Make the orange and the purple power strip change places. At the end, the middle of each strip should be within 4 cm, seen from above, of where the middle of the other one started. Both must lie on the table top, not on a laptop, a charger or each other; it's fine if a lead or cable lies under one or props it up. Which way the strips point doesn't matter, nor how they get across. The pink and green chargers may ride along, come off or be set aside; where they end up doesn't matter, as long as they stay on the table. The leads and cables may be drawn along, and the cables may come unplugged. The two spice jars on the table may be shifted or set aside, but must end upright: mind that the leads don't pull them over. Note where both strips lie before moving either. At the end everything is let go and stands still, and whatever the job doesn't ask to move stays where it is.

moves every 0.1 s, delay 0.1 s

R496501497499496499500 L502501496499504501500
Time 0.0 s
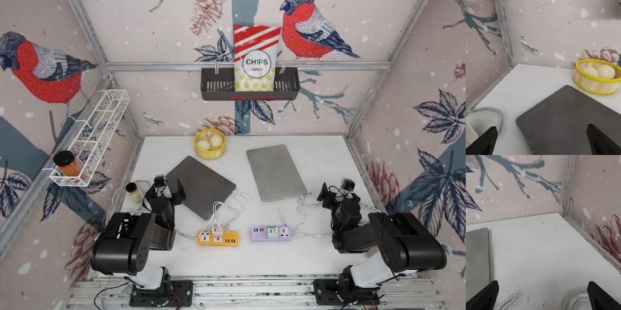C549 R606688372527520594596502472093 L435684375477514596597501523092

R491502494498491498500 L505503493497509502500
R480504486495479496500 L512506483493521506500
R470504480494468494500 L518506476491531509500
R459507475492458492500 L526508470488541511500
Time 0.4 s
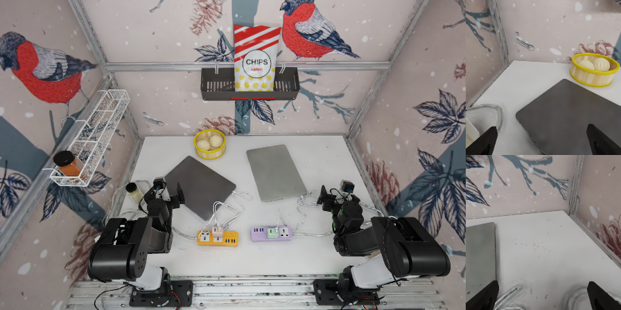C549 R603688369519521596598501481093 L435685372485518597599504514092

R449513473489451490500 L535515467485547512500
R443519469486447490500 L542523463481552512500
R440523465484445490500 L546529459479555512500
R439524462483444490500 L546526458479556511500
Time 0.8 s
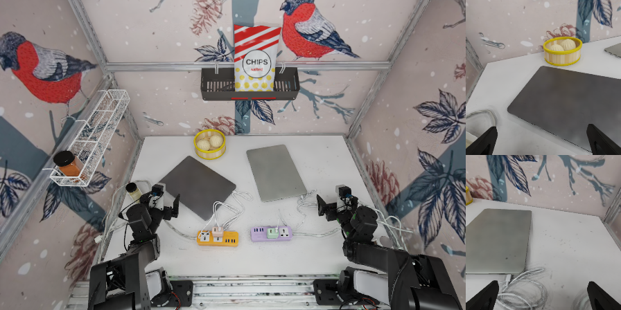C549 R592689361477530593596490526093 L439687361522532592594517472092

R440520461484443491500 L545522455481556510500
R442518458485444492500 L544520450482556509500
R445517454485445493500 L543521445481554507500
R447517450485445493500 L541519441481553507500
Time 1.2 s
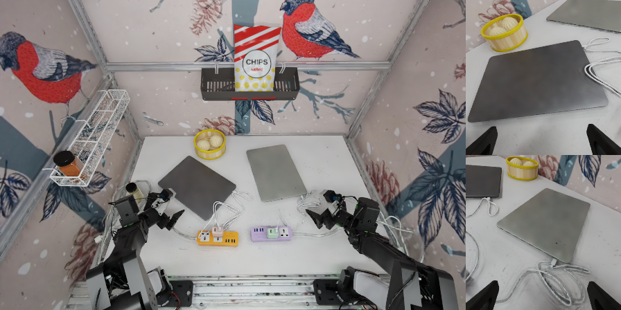C549 R579693355444544570573487567093 L446692354552551569570520432092

R447515448486445494500 L539515439482552506500
R451511448487448495500 L536510440483551506500
R456509448487451495500 L533509441483549507500
R467504455489462497500 L524505450486538506500
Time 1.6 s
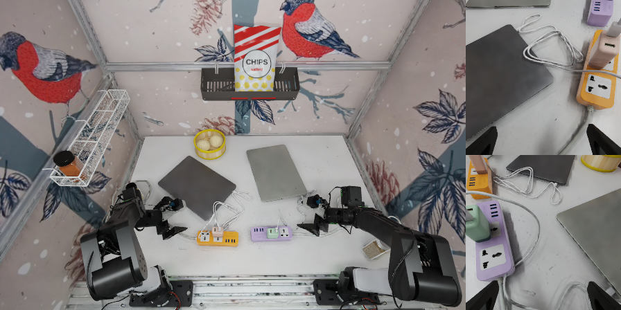C549 R562698344422559522522493597093 L456698341571567522522510403092

R477501464491472498500 L516502458488529504500
R489499473493484500500 L508499471491517502500
R495498482494491500500 L505497481493509500500
R499498488495495501500 L504495487494505499500
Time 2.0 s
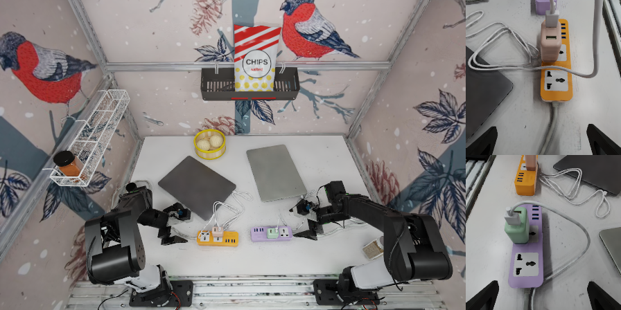C549 R557699337421561503501496600093 L459700333569572503500505400092

R499497491495497501500 L504494490495503498500
R499497492496498501500 L504494491495502497500
R499496493496499501500 L504494492495501497500
R499497494496499501500 L504495493496501497500
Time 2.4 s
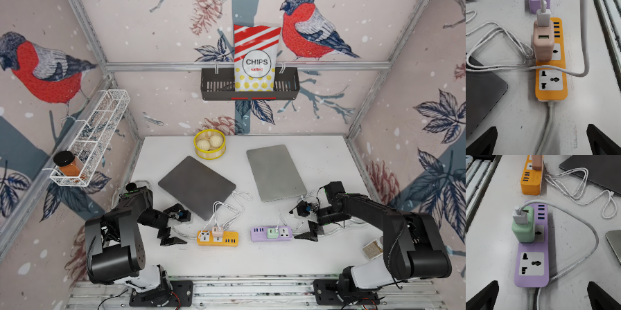C549 R557699336421561500498498600093 L459700332569572500497503400092

R499497496497499501500 L503496494496501498500
R498498498 L503497496
R498499498 L502498498
hold
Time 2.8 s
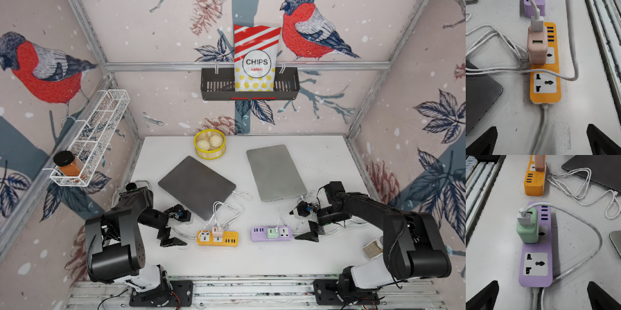C549 R557699335421561498498500600093 L460699330570571497496500400092

hold
hold
hold
R497504499500500501491 L506504501501499499491
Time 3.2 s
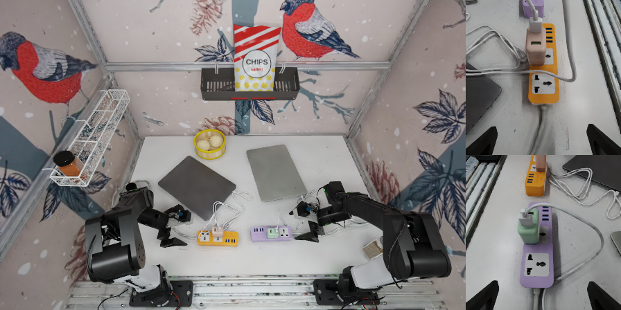C549 R557699335421561498497500600093 L460699330570571496496499400092

R496509498500501500491 L512508500501499499491
R492520495500501500495 L524517499501499499495
R490528492 L531523499
R491526495 L527520503502496500500
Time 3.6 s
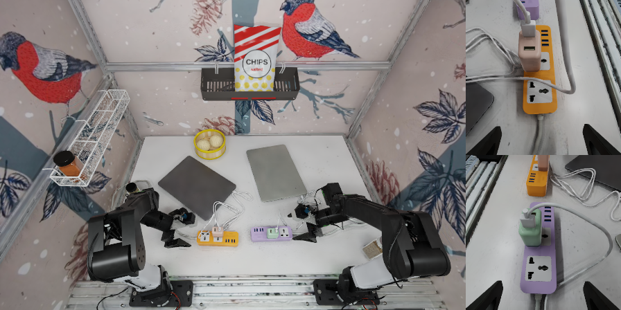C549 R555702333421561496496501600085 L465702328570571493492497400084

R492524501 L522520509504494500500
R491523506503503500500 L519522513505493500500
R491523504502503500500 L516523512505494500500
R492521504502503500500 L513522511504495499500
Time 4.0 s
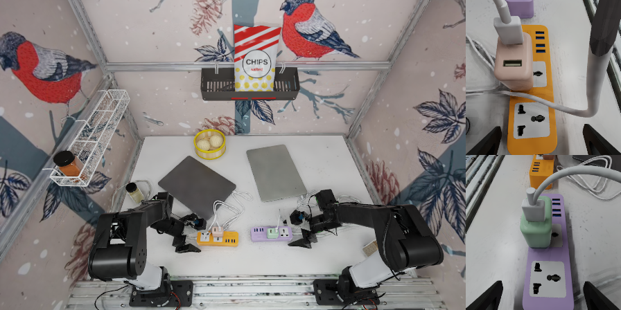C549 R551710330421561495495503600085 L473710326570571492492497400084

R496514507503503500500 L507516512504495499500
R498509507503503500500 L504510511504495499500
R500505505503502499460 L503504509504496499460
R501504502501502499460 L502502507503497499460
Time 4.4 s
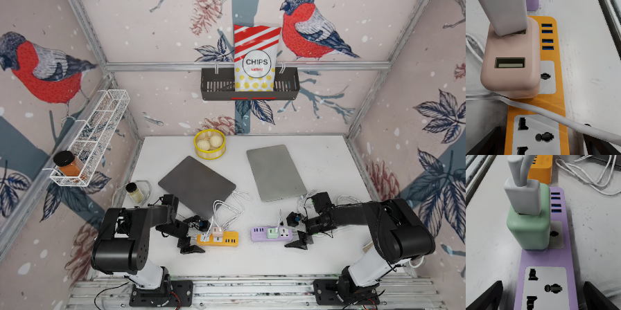C549 R550713332420560497497501600076 L475714327570572495495498400075

R501504500500501499460 L502502504502498499460
R502504499500502499460 L502502503502498499460
R502504499500502499460 L502502503502498499460
R502504499500501499460 L501501502501499499460
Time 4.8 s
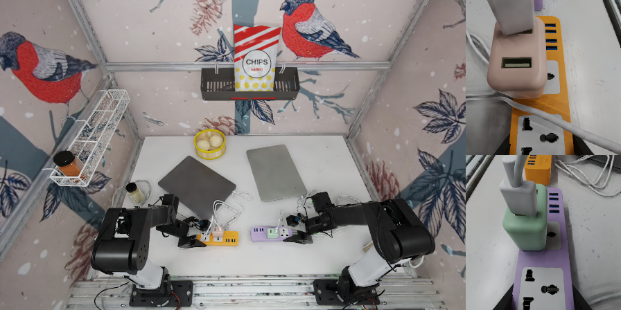C549 R549713332420559498497500600049 L475714328570571497497499400048

R502498499 L500498501
R502493500 L500496501
R503481510 L500487501
R502470521500499498490 L500479502
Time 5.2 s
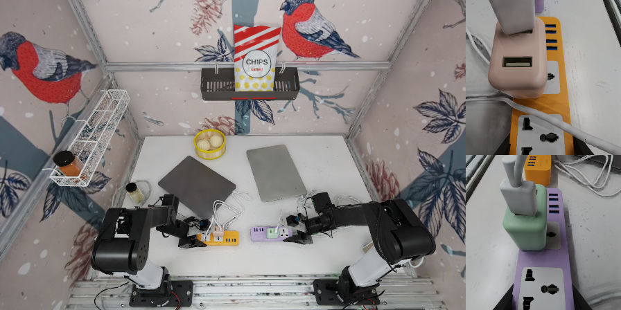C549 R549713332420560497498501600049 L475714328570571497497499400048

R501465536501498499490 L500474502
R500464543503496501490 L500473503
R501472539501496501490 L500476502
R502482523499496501490 L500481501
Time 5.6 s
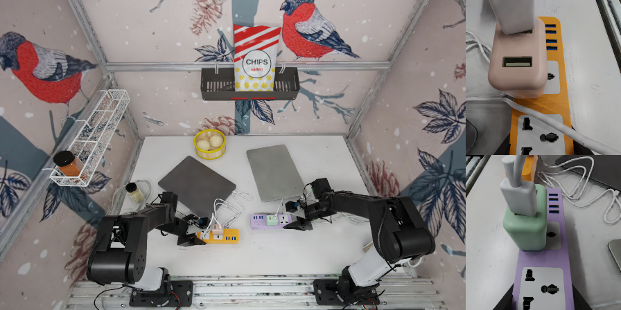C549 R550704345422562497496500600049 L475708328570571498497500400048

R501483517499496502490 L500484501
R501483516500496502490 L500486502
R501482519501497502490 L500487503
R501482519502498502490 L500487504
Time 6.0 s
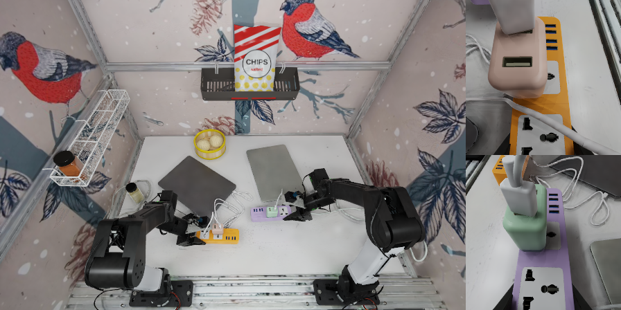C549 R550701351422562494494502600049 L475706327570571496497498400048

R501484515501498502490 L500488505
R501486512501498502490 L500488505
R500488510501498503490 L500489505503500500490
R500487509502498503490 L500489506503500500490
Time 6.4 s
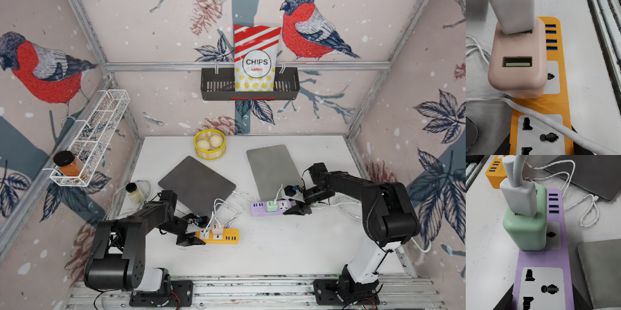C549 R550700354422563492493503600049 L475705327570571496497497400048

R500487510502498503490 L500490506503500500490
R500485513503499503490 L500491506
R500485513503499503490 L500492505
R500486510503499503490 L500495502
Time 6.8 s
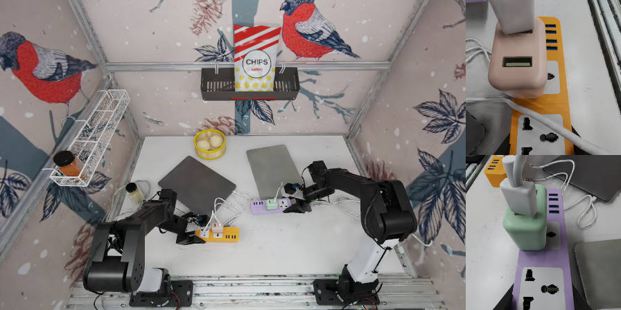C549 R550699356422563492492503600049 L475703329570571497497500400048

R500488507502499503490
R500489505502499503490
R500489506502499503490
R500489506503499503490
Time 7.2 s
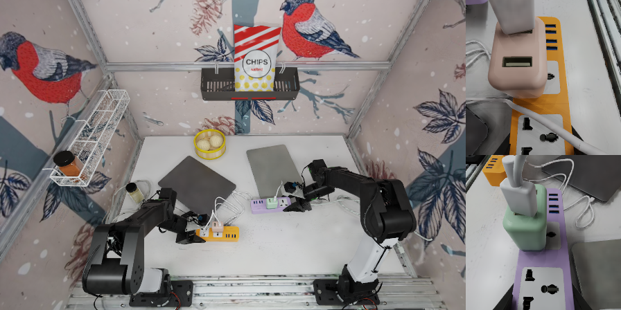C549 R550699356422563491491503600049 L475703328570571497497499400048

R500489506503499503490
R500490505502500503490
R499492502
R498494501
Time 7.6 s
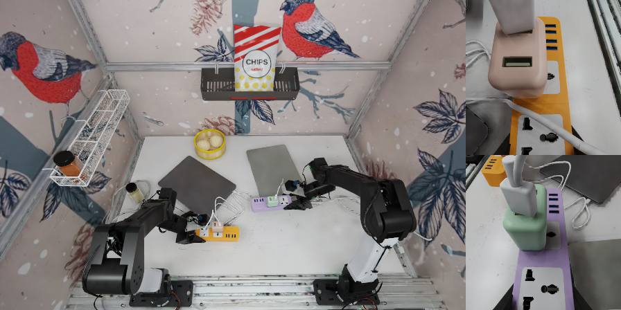C549 R551697358422563492491501600049 L475703329570571497497500400048

R498495500
R498496500
R498497500
R499498500
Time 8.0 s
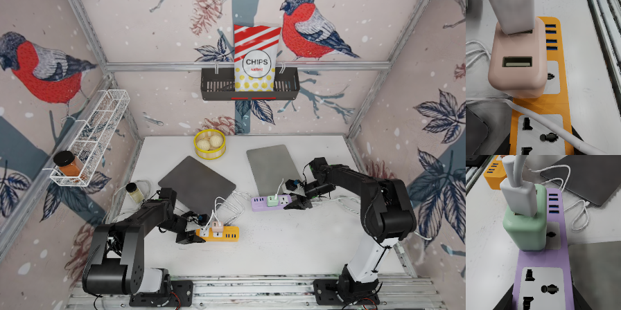C549 R550696358421561492491501600048 L475703329570571497497500400048

hold
hold
hold
L507500499500498500490
L514500497500496500490
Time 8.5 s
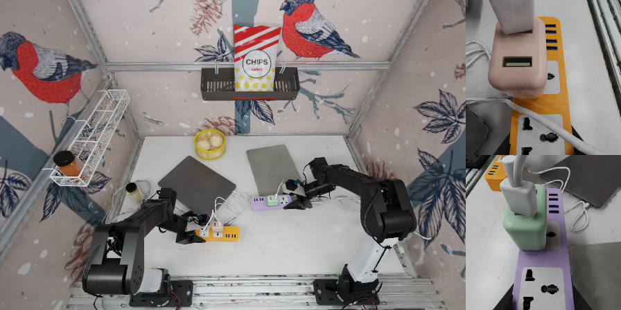C549 R550696358421561492491501600048 L475703329570571498497500400048

L527500494500492500490
L536503490499488500490
L536505492498486500490
L537504500499483499490
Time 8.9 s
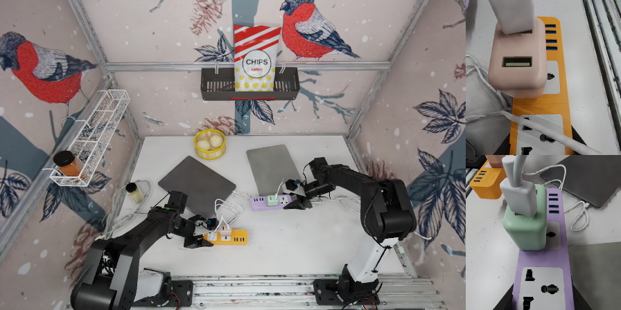C549 R550696358421561492491501600048 L486702322570572499499500400048

L538503507500480499490
L540502509501479499490
L542501513502479498490
L544500520503477498490
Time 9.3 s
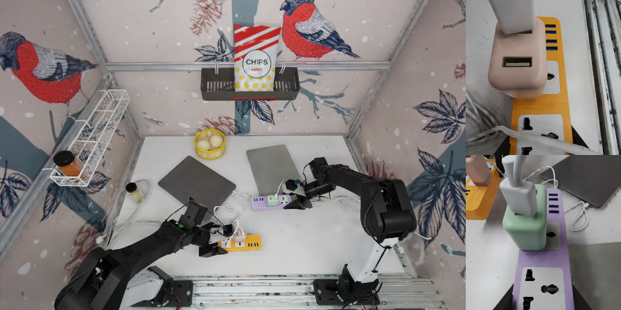C549 R550696358421561492491501600048 L498704318568574503509496400048

L544500523504478497490
L545501527505478497490
L548496534507479495490
L551491538509480493490
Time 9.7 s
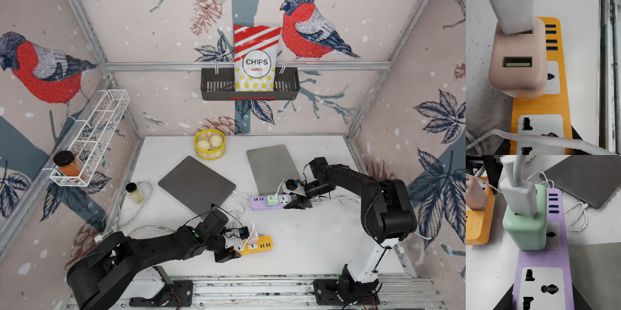C549 R550696358421561492491501600048 L508708317563577508520494402048

L551494539510482492490
L549501537510483492490
L537500531509487492490
L525502526508489493490
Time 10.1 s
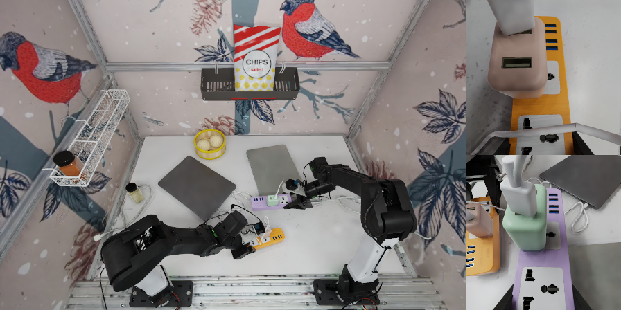C549 R550696358421561492491501600048 L521711323562577517531496405048

L513506522507492494490
L510507518507493495490
L507507515506495496490
L504505513505495497523
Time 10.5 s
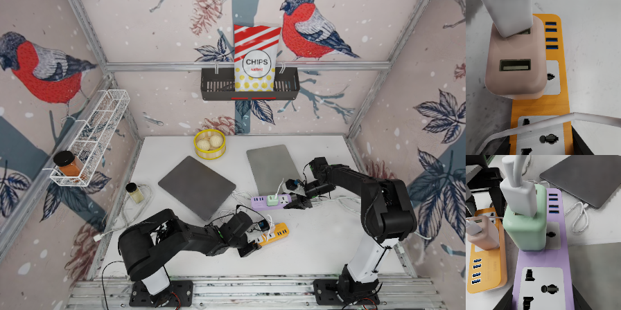C549 R550696358421561492491501600048 L525713326564574521534497406048

L502504511505495498523
L501503510504495499521
L500503509504495499500
L499504508504496500500
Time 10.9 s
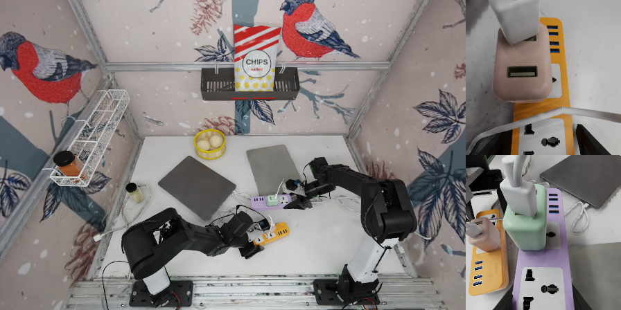C549 R550696358421561492491501600048 L526713327565573522535497406070

L499504508504496500500
L491502503503497500500
L482500497502498500500
L470496489
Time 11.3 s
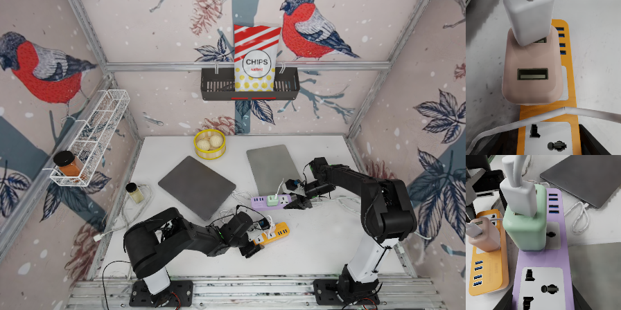C549 R550696358421561492491501600048 L525714328565572525537500407070

L461491485
L457488484
L470492490
L471491487
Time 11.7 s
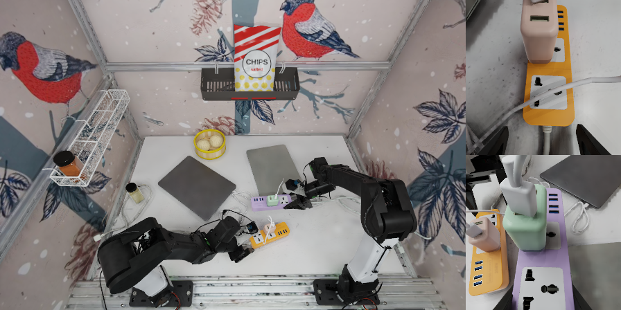C549 R550696358421561492491501600048 L515711324565570529540501408070

L468490483498503503500
L459486479498503503500
L468491482498503503500
R495501500500498500490 L468493481496503505500
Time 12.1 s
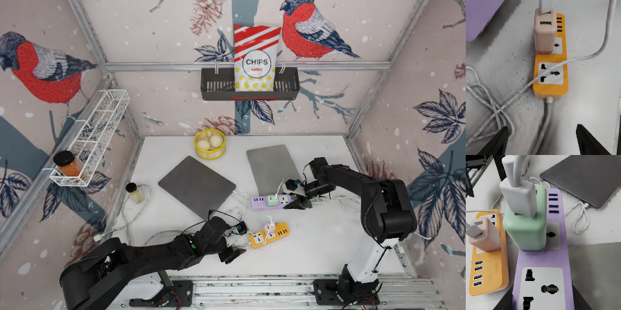C549 R550696358421561492491501600048 L507703322567567531541502409070

R491501499 L465494479495504507500
R487501499500497500490 L460486479495503506500
R488501500501497500490 L469490481496504505500
R479501499501495500490 L467494484494505506522
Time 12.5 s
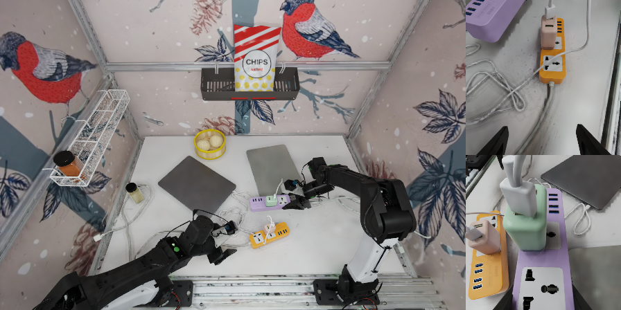C549 R548696357421561491489501599048 L497695320567566533542503409070

R471502499501493500490 L464493488494505506522
R462502498500491500490 L458488491495505505512
R470502501500493500490 L471487487497507502500
R470504503500494499490 L472491487497510502500
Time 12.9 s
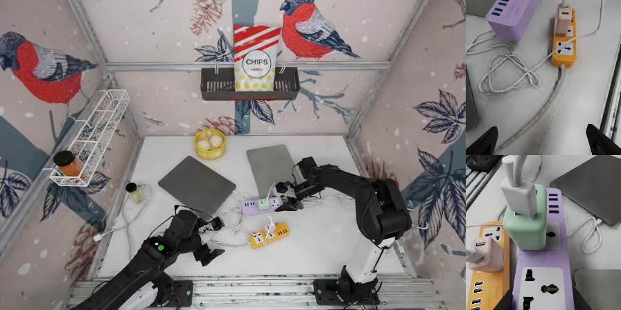C549 R539695354422560485481501598048 L486692322563569535546502411091

R467506501500494499490 L470495489496511501500
R460507500500492499490 L462494495497509501500
R467507500501493499490 L476493491498511499500
R469508499501494499490 L481491489499514497500
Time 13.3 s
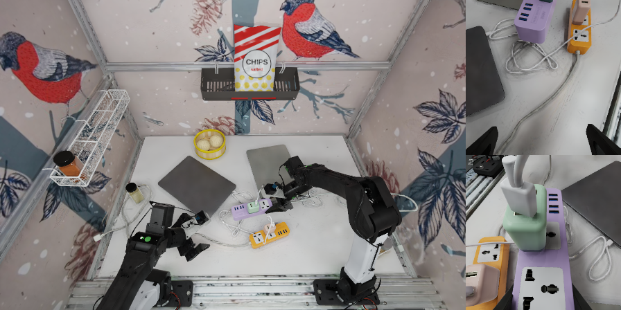C549 R529695352423560478473501596048 L473690325559573535549502413091

R468509497501494499490 L479490490500514496500
R463510495501492499490 L470487497500510496500
R468510497501493499490 L481488494501511496500
R469510494502494499490 L484487493502512495500
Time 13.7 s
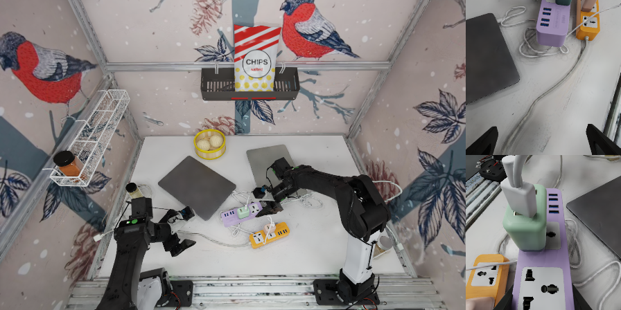C549 R518697347426560469463502593048 L460689328559575531547500412091

R469511491502494499490 L481486495502511495500
R464512487502493499490 L473483500502508494500
R471512491502494499490 L485485498502508494500
R471513491502494499490 L495488494502508494500
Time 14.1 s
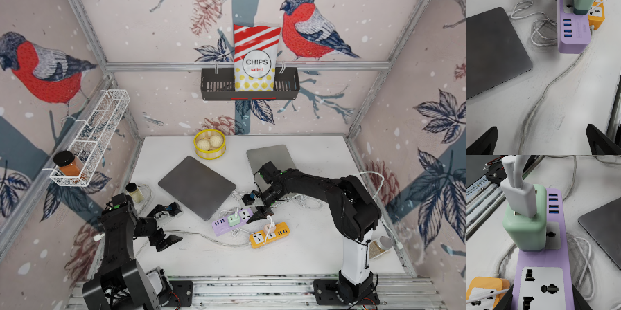C549 R509698341429560463456503590048 L449688331560575529543501410091

R470514490503494499490 L500487492502507494500
R467515487503494499490 L497487494500505494500
R469524485503494500490 L500489494499503493500
R473533488503496500490 L506490492499502494500
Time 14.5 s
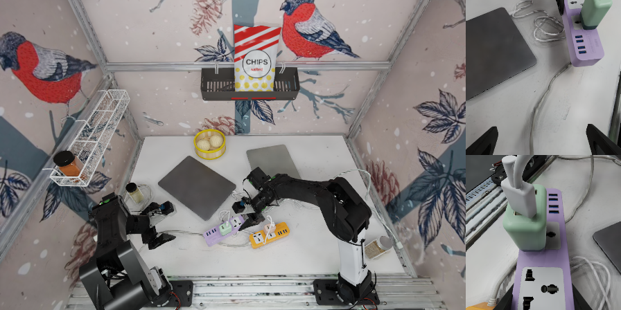C549 R502700335431560459451503587048 L446687331561574528539503408091

R482536498503499500490 L510491490498502494500
R489536501 L510491491498501494500
R494529504503501499490 L509491491498501494500
R495523505503500500490 L509491492498501494500
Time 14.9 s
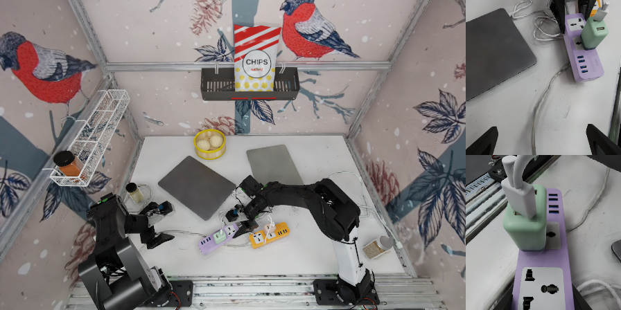C549 R498708332432560457448503586048 L446687331561574528538503407091

R495517504503500500524 L508492493498500494500
R496515503503500499524 L507493495499500495500
R497514502502500499522 L505495497499499496500
R499515500 L503497498
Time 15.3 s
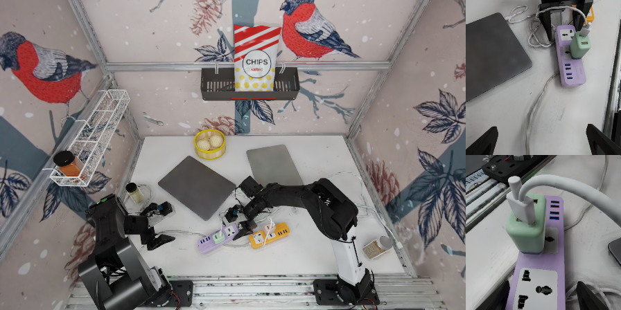C549 R497709334431559459449500586071 L447685329564572526537500407091

R500515499500500497500 L501498500
R500515499500500497500
R506514504500500496500
R511511509500500497500
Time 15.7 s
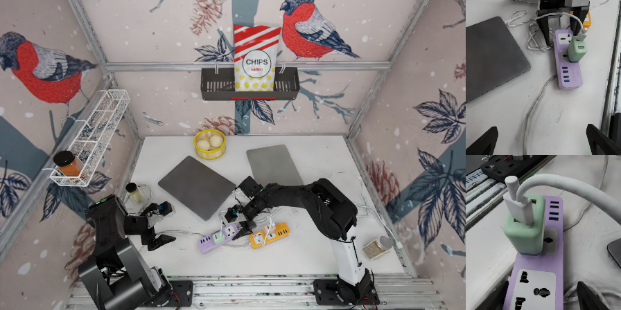C549 R496709334430559459449499586071 L448684329566571526538499407091

R521506519500500497500
R530503527500500497500
R533500529500500497500
R532491530
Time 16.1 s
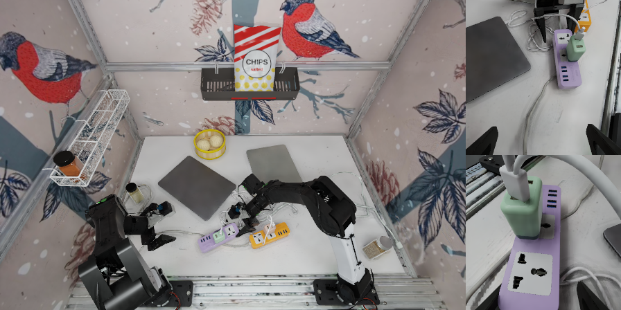C549 R501711338431560459449502586071 L448684329566571526538499407091

R531484529502498499500
R530481526502498498500
R529476522501499497500
R529472517500500495500
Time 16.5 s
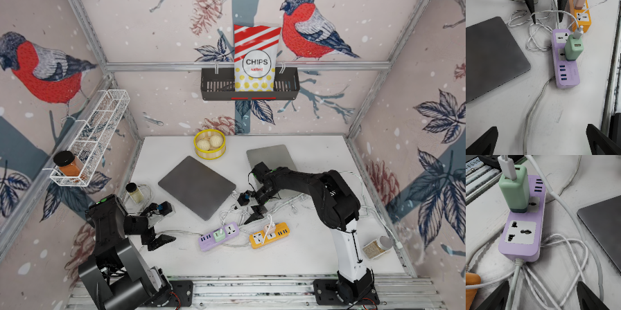C549 R510705350431561462451499587071 L448684329566571526538499407091

R526470515501500494500
R525469513502501493521
R523469511502501493521
R520471508502501494512
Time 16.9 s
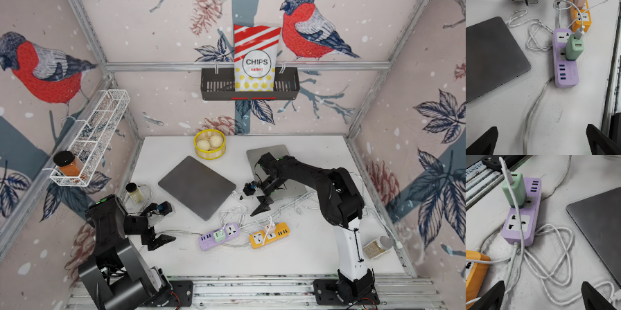C549 R515699355432563462452501588086 L448684329566571526538500407091

R518471508503501495500
R516473507504501496500
R515476506504500496500
R513478505504500497500
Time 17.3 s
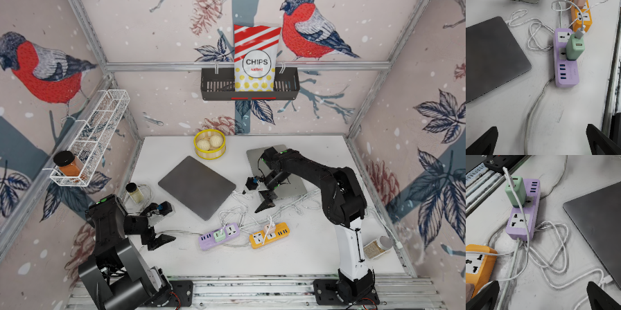C549 R518694357433565463454503589092 L448684329565571527538500407091

R512479506504500497500
R512479505504500497500
R512479506504500497500
R512480506504500497500
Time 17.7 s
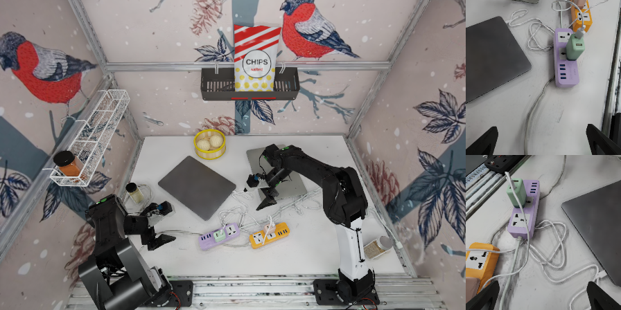C549 R519691358434566464454503589092 L448684329565571527538500407091

R511483504504500498500
R511486503503500498500
R510488502503500498500
R509488502504500498500
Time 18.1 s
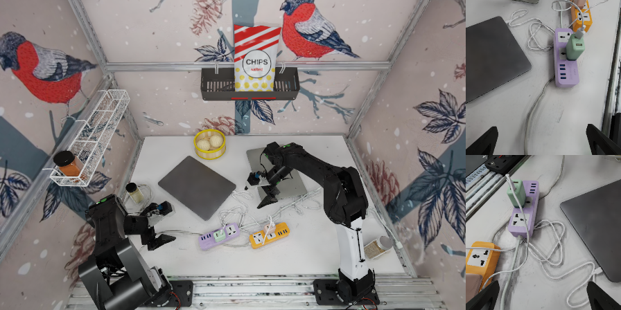C549 R519690359435567464454503589092 L448684329565571527538500407091

R508488502504500498500
R508488502504500499500
R507488502504500499500
R505491502
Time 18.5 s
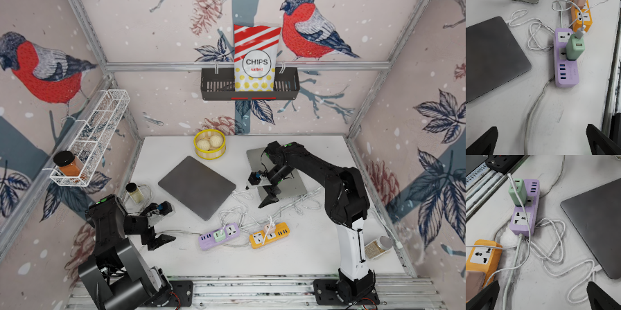C549 R521688359435568466454502589092 L448684329565571527538500407091

R502496501
hold
R500502500
hold
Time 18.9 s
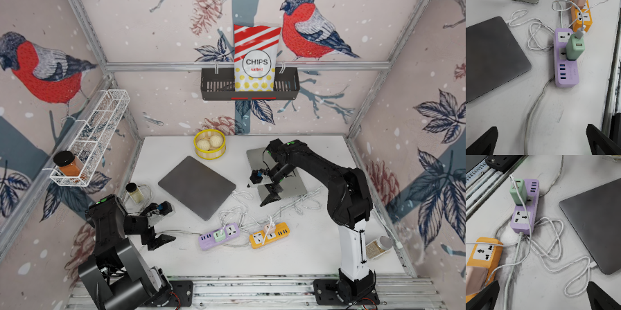C549 R522686359436569467454500589092 L448684329565571527538500407091

hold
hold
hold
hold
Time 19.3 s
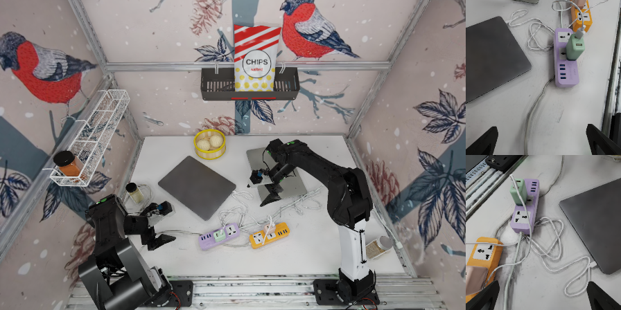C549 R522686359436569467454500589092 L448684329565571527538500407091

hold
hold
hold
hold
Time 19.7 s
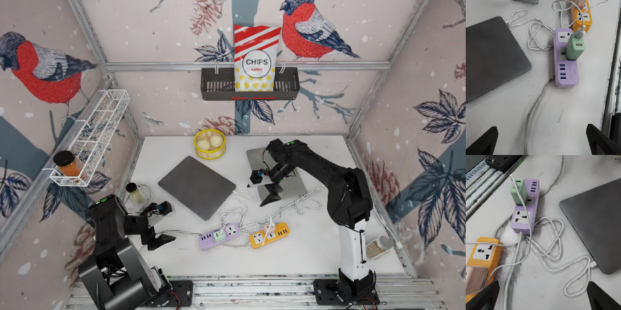C549 R522686359436569467454500589092 L448684329565571527538500407091

hold
hold
hold
hold
